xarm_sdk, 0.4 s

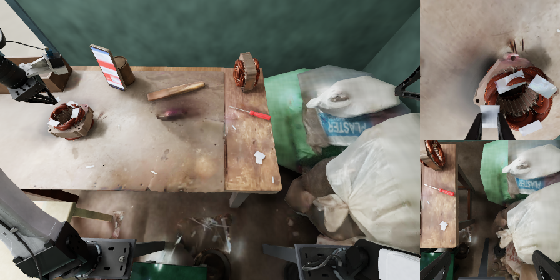R 276 -353 303, 47 0 -88, -1 -100 -1, 94. L 406 495 108, 12 -13 -98, -74 -67 0, 19. Camera 53 6 543, 46 2 -89, 2 -100 -1
right.set_servo_cartesian([275.8, -352.5, 302.9, -179.7, -28.0, -0.5])
right.set_gripper_position(849)
left.set_servo_cartesian([406.0, 494.6, 107.9, -179.8, -10.0, -47.7])
left.set_gripper_position(171)

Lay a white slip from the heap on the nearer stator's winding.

right.set_servo_cartesian([275.7, -352.5, 303.0, -179.7, -28.0, -0.5])
right.set_gripper_position(850)
left.set_servo_cartesian([403.4, 495.0, 97.4, -181.1, -10.5, -46.4])
left.set_gripper_position(154)
